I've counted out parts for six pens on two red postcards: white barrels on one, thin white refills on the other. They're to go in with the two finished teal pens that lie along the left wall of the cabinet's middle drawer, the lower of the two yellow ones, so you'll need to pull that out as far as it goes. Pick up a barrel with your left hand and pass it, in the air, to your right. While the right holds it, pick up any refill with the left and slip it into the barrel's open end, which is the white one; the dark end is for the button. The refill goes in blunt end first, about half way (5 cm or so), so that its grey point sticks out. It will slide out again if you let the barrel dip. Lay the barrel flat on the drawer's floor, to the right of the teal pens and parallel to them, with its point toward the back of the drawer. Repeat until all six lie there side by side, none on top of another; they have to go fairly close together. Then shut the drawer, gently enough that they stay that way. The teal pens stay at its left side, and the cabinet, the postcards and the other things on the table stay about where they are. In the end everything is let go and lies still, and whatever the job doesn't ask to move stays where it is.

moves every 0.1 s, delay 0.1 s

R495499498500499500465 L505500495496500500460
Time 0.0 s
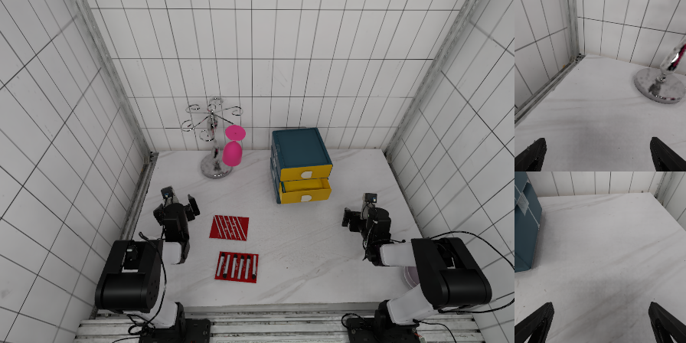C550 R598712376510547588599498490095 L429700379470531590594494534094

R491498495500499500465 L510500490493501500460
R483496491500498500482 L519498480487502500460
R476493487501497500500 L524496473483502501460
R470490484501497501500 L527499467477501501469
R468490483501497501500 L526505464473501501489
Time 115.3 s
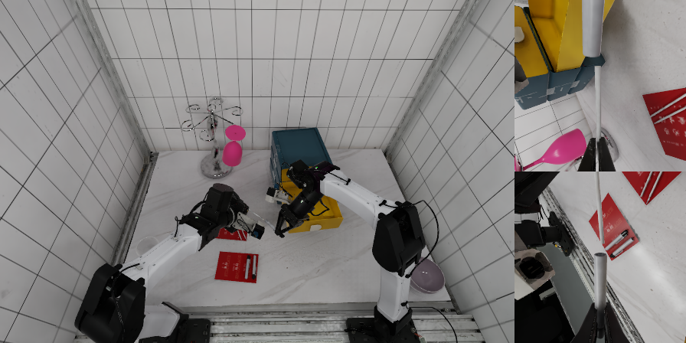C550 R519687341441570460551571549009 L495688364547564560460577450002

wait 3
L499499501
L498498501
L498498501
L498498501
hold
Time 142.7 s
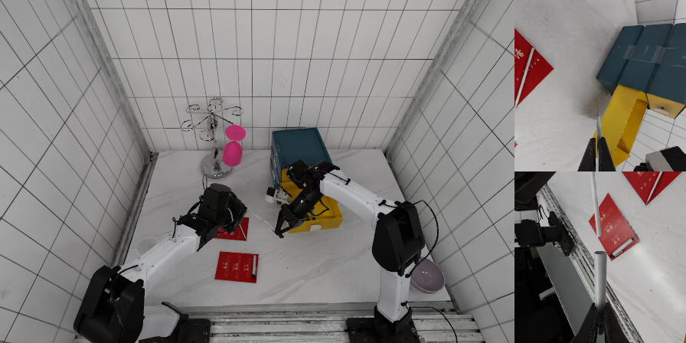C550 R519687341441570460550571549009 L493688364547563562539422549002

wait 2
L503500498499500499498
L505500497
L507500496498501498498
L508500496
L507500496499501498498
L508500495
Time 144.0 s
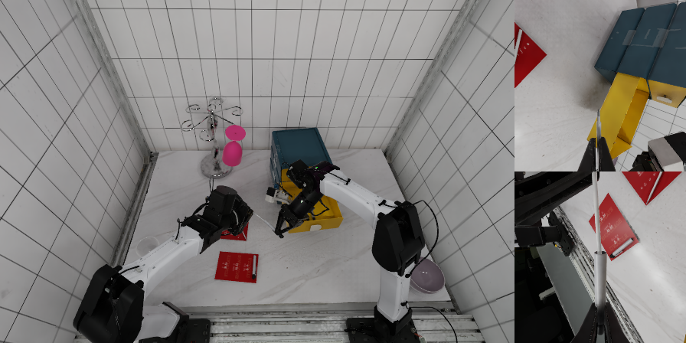C550 R519687341441570460550571549009 L498688361551562559541422547002

L506500496
L507500496499502500498
L507500495500502500498
L506500496
L507500496500502501498
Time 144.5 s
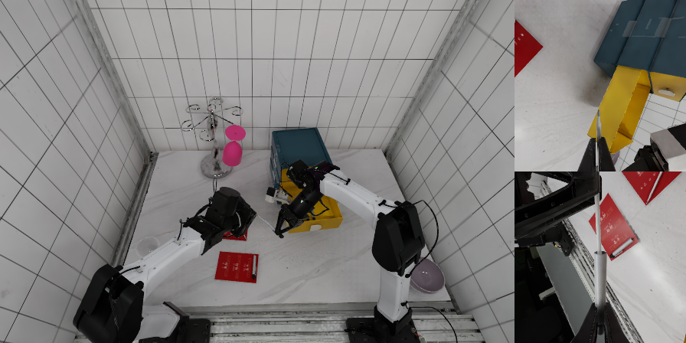C550 R519687341441570460550571549009 L501688359553562557542422546002

L506500496
L505499497500502501498
L505499497
L506499497500502501498
L506499496
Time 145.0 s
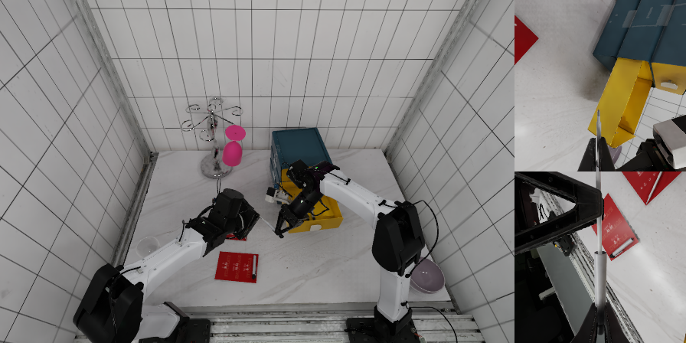C550 R519687341441570460551571549009 L504688357555562556544422544002

L506499497500502501498
L506499497500502501498
L505499497
L503499498
L501500500
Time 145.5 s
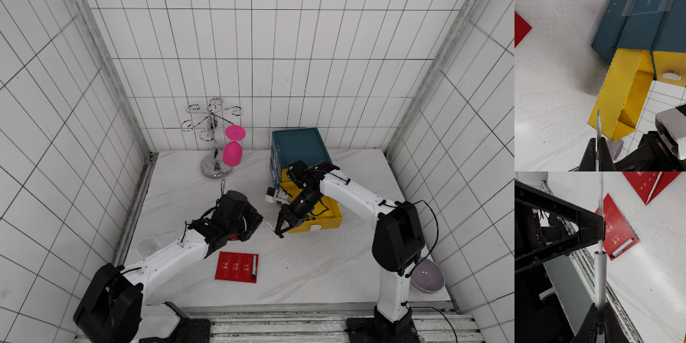C550 R519687341441570460551571549009 L507688355557562554546422542002

hold
hold
hold
hold
hold
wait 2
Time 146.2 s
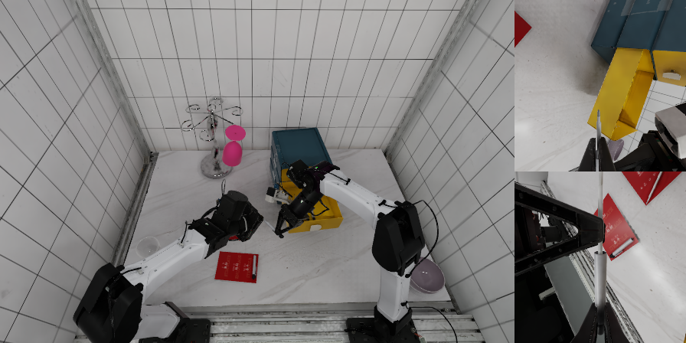C550 R519687341441570460551571549009 L507688355556562554546422542002

hold
hold
hold
L500501501500500500514
L500501501500500500513
L500500501500500500510
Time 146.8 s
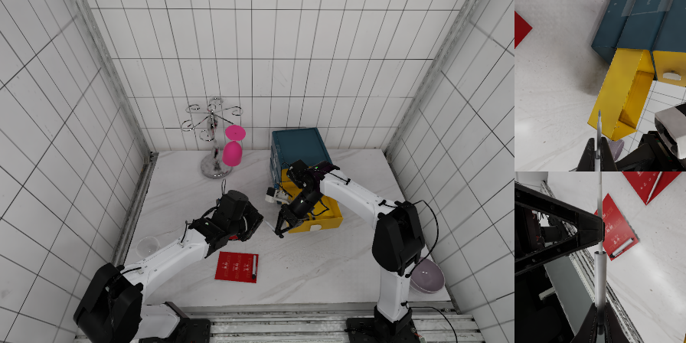C550 R519687341441570460551571549009 L507688355556563554546422542004

hold
hold
hold
L494495494
L487489488500501501500
L485496480499506509500
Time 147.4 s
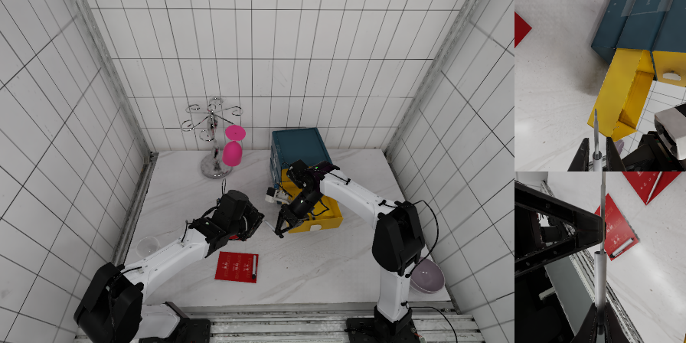C550 R519687341441570460551571549009 L507687355556563554546422542014

L485505474498511518500
R504495502501502498492 L489521475495515526500
R508489505503504496492 L491534476493517531500
R516483510507508492492 L492543475491520533500
R523477515510512489492 L490548475490521534500
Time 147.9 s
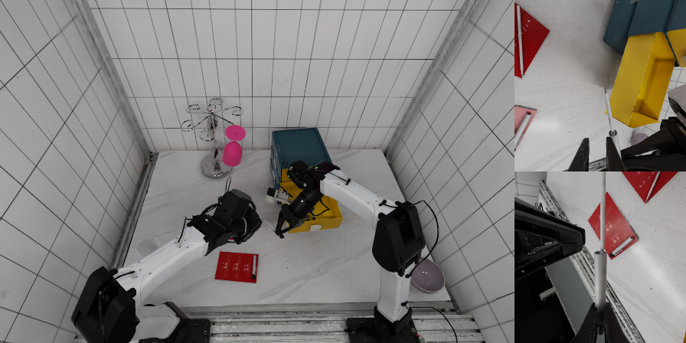C550 R519687341442571460552570549009 L505689349548575545567435536014

R530477520513515486492 L489545475490522533500
R535482524513517484492 L489541476490523532500
R537490525512518481492 L489539476489525530500
R538496526511519480492 L487539475487525529500
R539500526511519479492 L486538475486524527500
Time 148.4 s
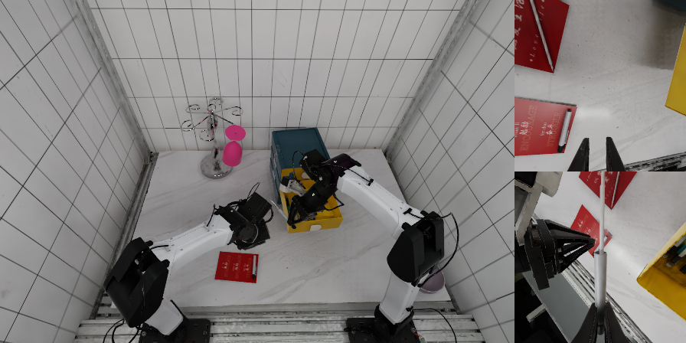C550 R529680346449583480570554547009 L505705342527593524593468518014

R540501526511519479492 L486537475486524525500
R541502527511519479492 L486534478488520521500
R542504527511519479492 L487532481490515516500
R543506528510519478492 L487530485493509511500
R544506527509519478492 L489528489495505508500
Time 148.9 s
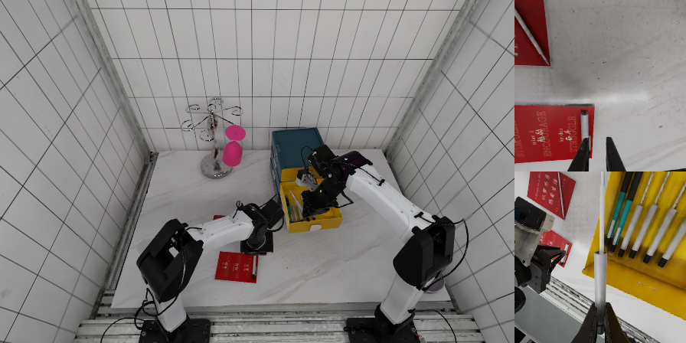C550 R542681354467595497588531536009 L505718337509599507600491496014

R543507526508519478492 L489521490496503506500
R542508526508519478492 L489516490496502505500
R535508523507516481492 L490510490497501505500
R530508521505513484492 L490508490497501504500
R521507517503509488492 L489508490497500505500
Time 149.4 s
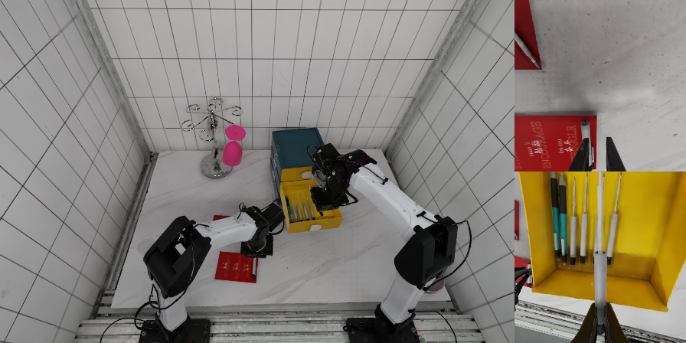C550 R553683360487599508597511521009 L505722337507600506600493493014

R514506514502507492492 L488508490496500505500
R509505512502505494492 L490506491497500504500
R507504510502504495492 L493504493497500503500
R506504510502503496492 L494503494498500503500
R506504510502503496492 L497501497
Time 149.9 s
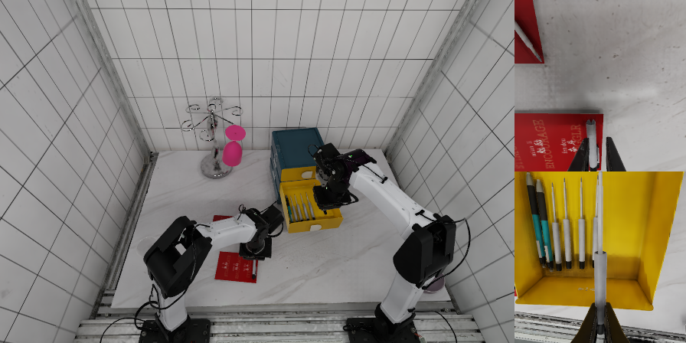C550 R557684362495599510599503515009 L503724335505600504600495493014

R504503508501502497492 L498501498
R503502507
R501500504
hold
hold
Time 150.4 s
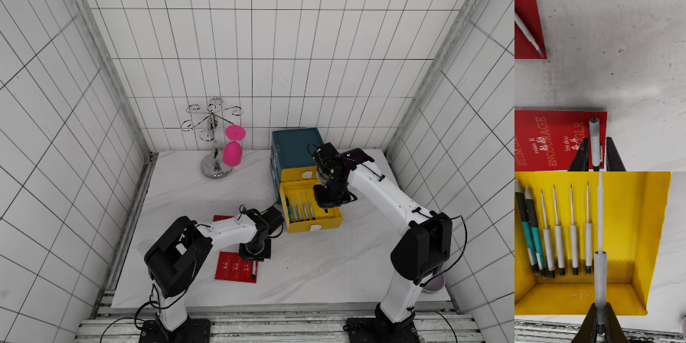C550 R559685364499599511599500513009 L502724335503600503600497493014

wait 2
R499508503 L499506499498500501500
R500517504501501501492 L497512497497500503500
R501531507501502501492 L496515496496500504500
R501542507502502501492 L496514496496500503500
R500539509504501502492 L498508498
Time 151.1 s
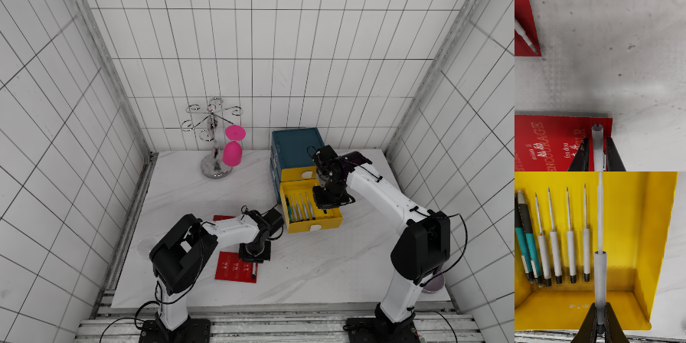C550 R559691365499599512599500512009 L501728334500600500600500493014

R497534511506500503492 L499503499
R497525511504500502492 L499503499
R497521508501500501492 L499503499
R498517504 L499503499
R500518499497499499492 L499503499
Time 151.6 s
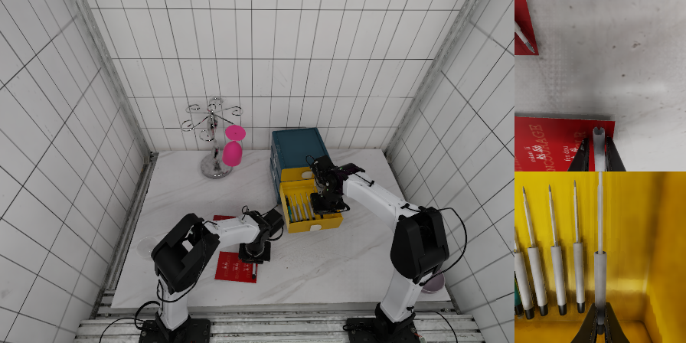C550 R559701367497599515599501511009 L501728333499600500600501493014

R501514496496499499492 L499503499499500501486
R501512495496499499492 L500503499499500500486
R501510494497499499492 L498503499499500501492
R501507495 L497503499499500501492
R501506495498499499514 L500494502502500499492
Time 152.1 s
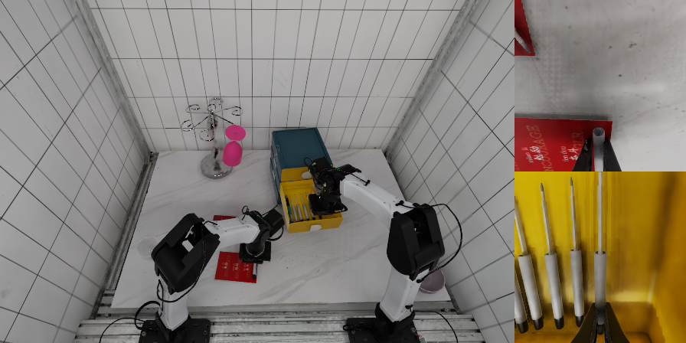C550 R558704368498599513599500511009 L501728333500600500600500493009

R501507494498499499506 L503485504504500496492
R502506494 L504475504505498495492
R501506494 L504466505506497494492
R500494497501499501500 L507457509510490489492
R500483499504500502500 L510452513514484484492
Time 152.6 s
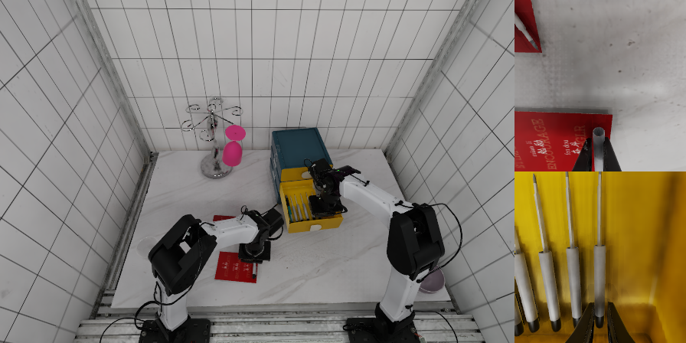C550 R559706368499599512599500511015 L501725333502600501600498494009

R500473498504500502500 L512451516516478479492
R499464497504500502500 L514452517516475475492
R500447494502500501500 L516452520516473473492
R500433491501499501500 L519451523516473470492
R496428484497497502515 L520449524515473468492
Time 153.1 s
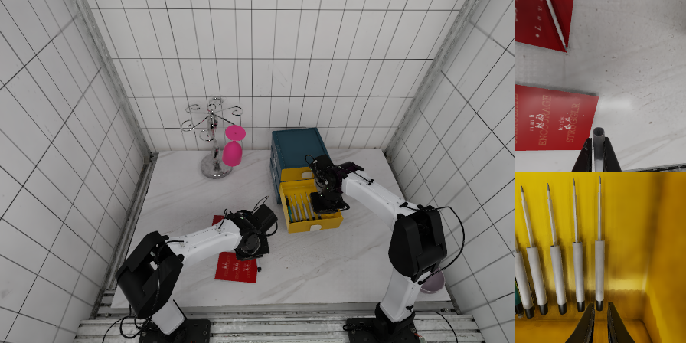C550 R559698368498599513599501511015 L503712335519596518596478516009

R494432475493495503515 L519447524514474466492
R483456466487489509509 L520445524513475464492
R471483461481482514500 L520443524512476463492
R460504459478477518500 L521443523511478462492
R453508463479475522500 L521442523511479462492
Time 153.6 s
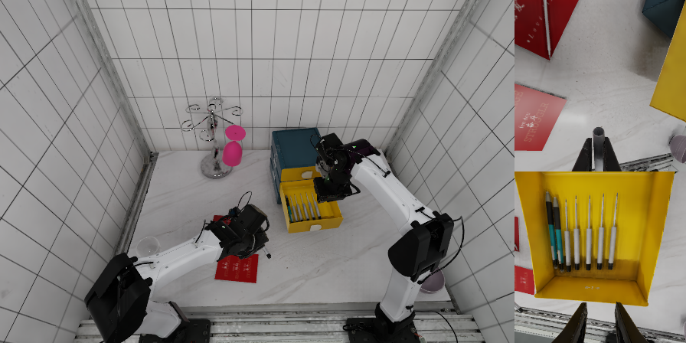C550 R555679364489599508598509518029 L506701341539583539576447538009

R449503466483474526500 L522453523509484467492
R447498468485475528500 L523462524508489473492
R447497468487475530500 L520469520507493480492
R447499468487476531500 L515473515507496485492
R449500468488477532500 L511477510506498489492
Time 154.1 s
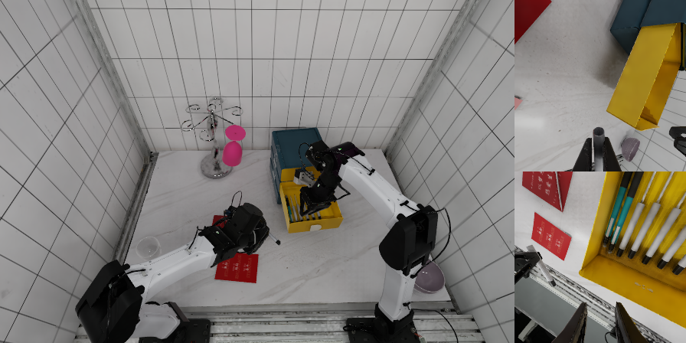C550 R541682355468593485586536537029 L511694346550570550554429546009

R450499471489479533500 L508478508505499491492
R456497476492482529500 L507479507505500492492
R462494481494486526500 L507479507505500492492
R471495485496491519500 L506481506505500493492
R477498486497494513500 L505483504504500495492
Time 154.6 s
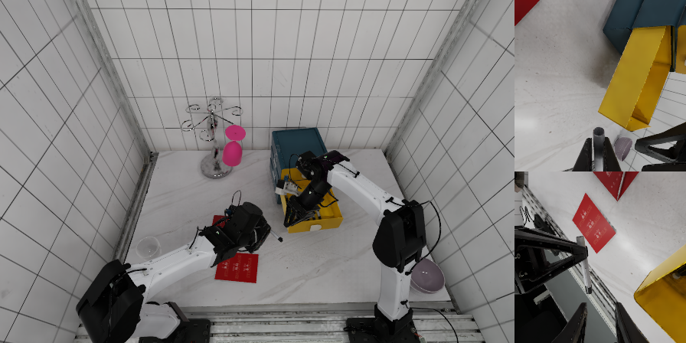C550 R526685346447577464560564548029 L513692347553567552549425545009

R479503487498496509500 L503487502503500496492
R480504487498497507500 L501490501502500498492
R482503488498498506500 L501492501
R484500490498499506500 L500496501
R487496492499500506500 L501497501
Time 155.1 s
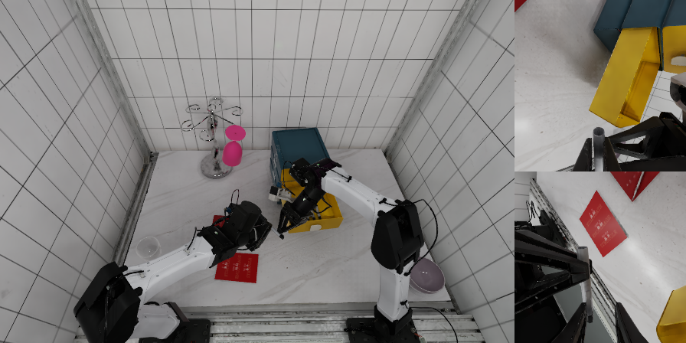C550 R522689343445574461555567550029 L513689348555564554547423544009

R488494493499500506500 L503495502
R490492494500499505500 L504493503502501498492
R491490494500499505500 L505491503503501497492
R491490494500499505500 L505491503503501497492
R492490493500499504500 L505491503503501497492
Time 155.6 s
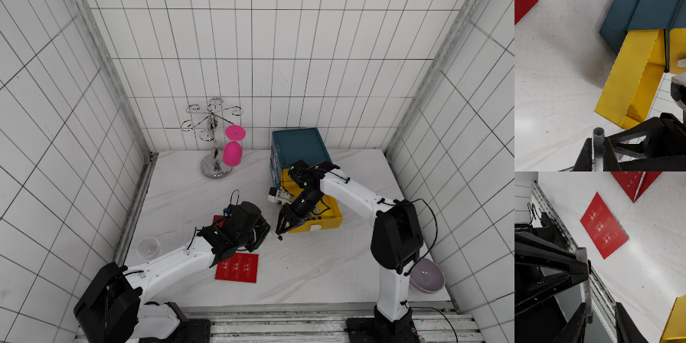C550 R521690343444573461554568549029 L512690348553566553548425545009

R492490493500498504500 L505492503503501497492
R493491493499498504500 L505492503502501497492
R495492494499499503500 L504493502502500498492
R500495499 L498505498
R503496503 L493516494496499505492
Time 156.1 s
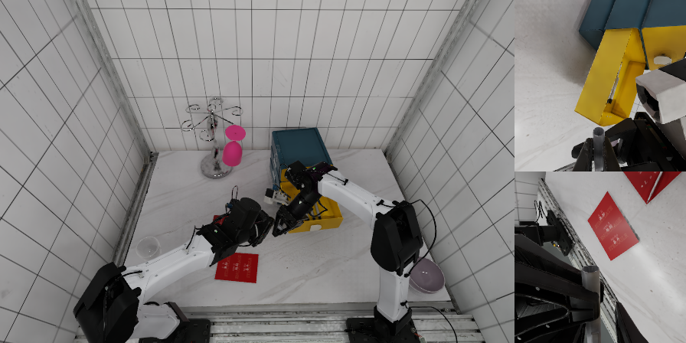C550 R518688340442571459551570550029 L515684350558558557543419539009

R504498503 L492517494495499505492
R503499502 L492517493495499505492
R502500501 L493517493495500505492
R502500501 L494515494496500504492
R502501501 L496511496497500503492
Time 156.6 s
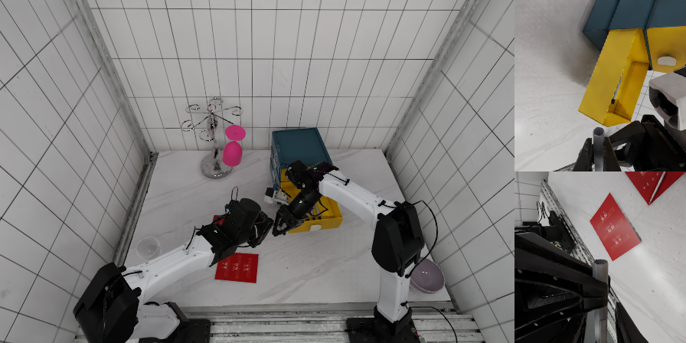C550 R518687340441570459550571550029 L514685350557560556544420541009

R502501501 L498506498
R502501501 L499502500
R502501501
R502501501
R502501501
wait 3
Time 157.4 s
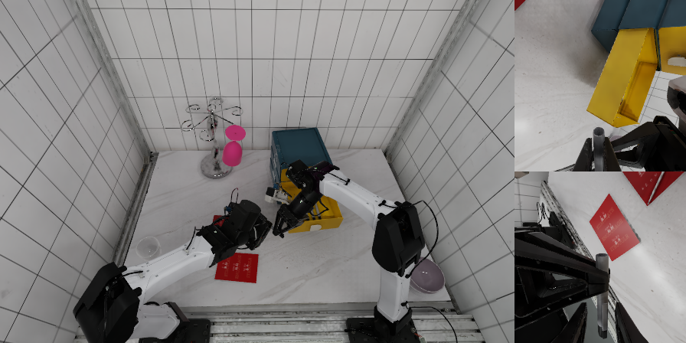C550 R518687341441570460551571549029 L513688349556563554546422543009

hold
R500501499500499500470
R500501499500499500470
R500501500500499500489
R499500499499500500492
R499500499499500500492
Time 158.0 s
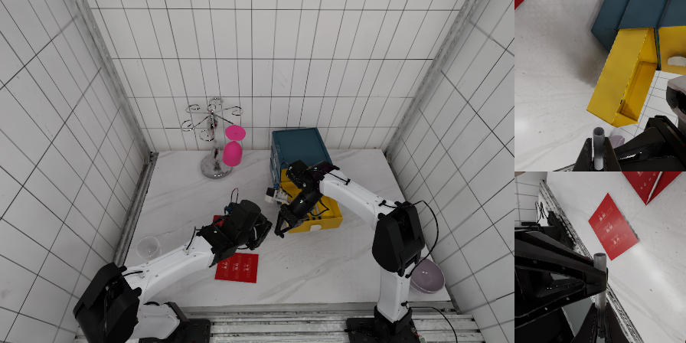C550 R518687341442571460551570550009 L513688348556563554546422543009

R499500499499500500492
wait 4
L500500500500500500514
L500500500500500500512
L500500501500500500510
hold
R498500502
R498500502
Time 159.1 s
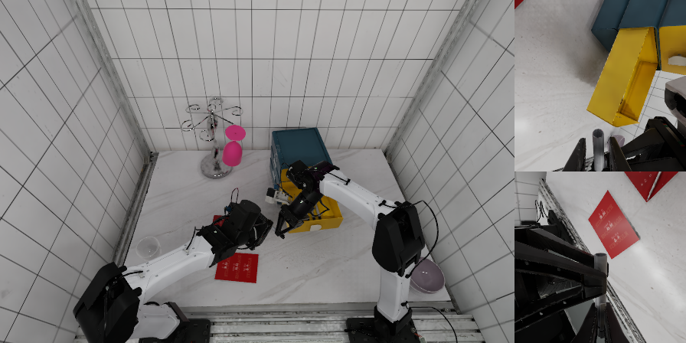C550 R519687340442571459551571549009 L513688348556563554546422543020

R498500502 L495494495
R499500502 L489488490
R499501502 L480496493496502508500
R499501502 L472507497493505516500
R499501501 L469525507488508524500
R499501501 L471537512485510528500
L473546512482513530500
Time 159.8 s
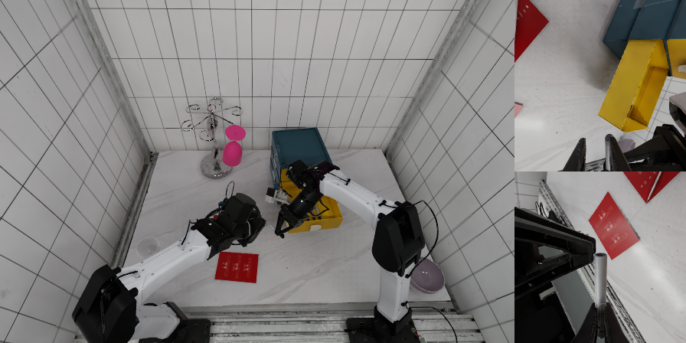C550 R519688341442571460552570549009 L507689351549572550556431545020

R499498499 L470554510480514533500
L470548509479515531489
L471541510480516529489
L470538509480516527494
L468539508479516527500
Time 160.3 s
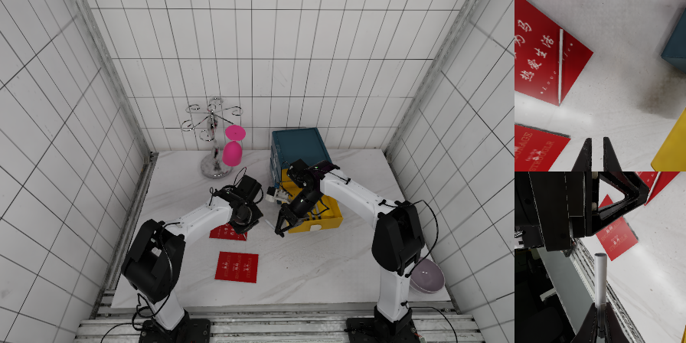C550 R519687341441570460551571548009 L499708360524594524582467547009

L470536502481513523500
L473533499484511520500
L478528493489507514500
L483524492492505510500
L487514493495502506500
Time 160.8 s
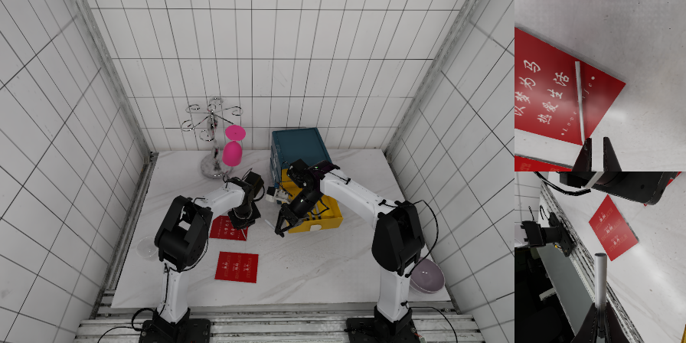C550 R519687341441570460551571549009 L493723364506600506592492539009

L489508494497501505500
L490505494497500504500
L490504493497500504500
L490504493497500504500
L490504493496499504500
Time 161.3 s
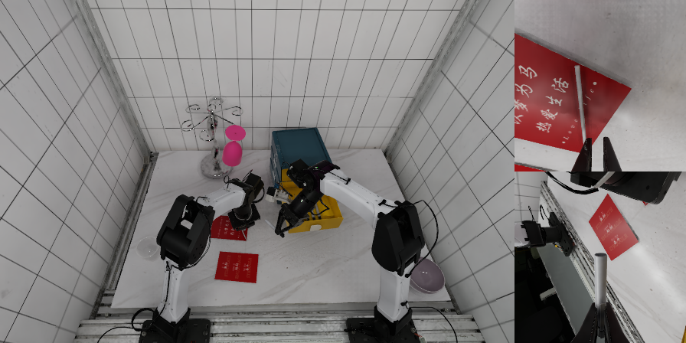C550 R519687341441570460551571549009 L492725364505600505593494537009

L491503494497499504500
L493502495497499503500
L495502496498500502500
L497501496
L499501498
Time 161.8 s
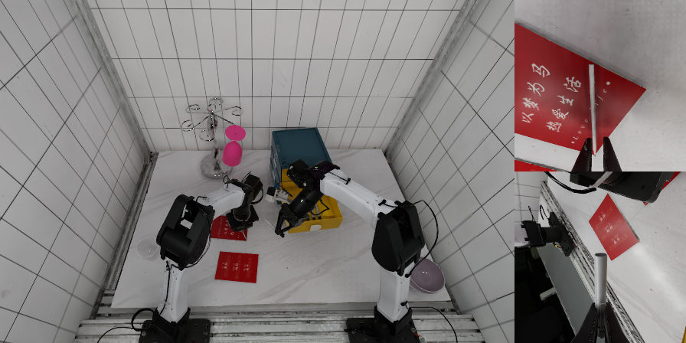C550 R519687341441570460551571549009 L490725363502600503593497538009

hold
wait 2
L500505498498500501500
L499510497497500502500
L499512497497500502500
L499510498497500501500
